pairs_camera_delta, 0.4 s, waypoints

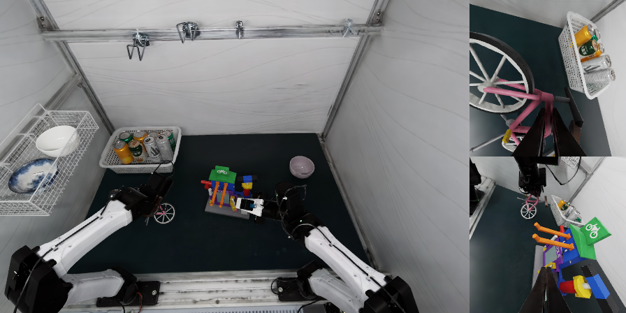R 19 164 755, -86 -6 51, 19 -96 22, 0. L -334 153 816, -44 2 90, 23 -96 13, 9. Camera 879, -1 -65 -76

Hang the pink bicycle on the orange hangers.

R: position x=+0 y=+0 z=+0 | L: position x=+69 y=-19 z=-55 rotation rx=+32.5 ry=+8.2 rz=+6.3 grip=-9
